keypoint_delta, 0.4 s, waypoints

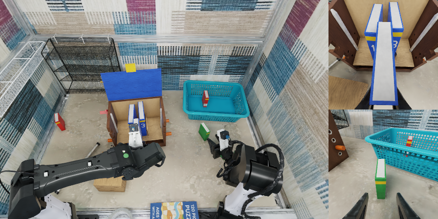R 242 798 464, -38 21 90, 92 0 39, 43. L -108 680 371, -10 59 80, 99 -1 13, 24. Camera 876, 0 78 63, 100 0 0

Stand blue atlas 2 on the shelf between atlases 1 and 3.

R501500500495499497503499501 L497505500477502495524501502
